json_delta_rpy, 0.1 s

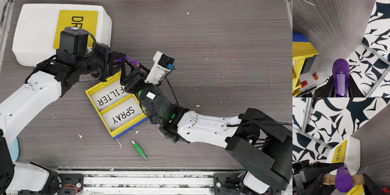R 333 44 167, 90 41 -15, 14 -61 -78, 62. L 361 81 153, 42 -67 -61, 72 -17 68, 23. Camera -8 -7 851, 33 1 -94, 0 -100 -2

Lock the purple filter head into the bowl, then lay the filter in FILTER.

{"right": {"position": {"x": 0.2, "y": 0.1, "z": -0.9}, "grip": 0.84}, "left": {"position": {"x": 2.5, "y": 3.4, "z": -3.4}, "rotation": {"roll": 0.5, "pitch": 0.2, "yaw": 0.8}, "grip": 0.00}}
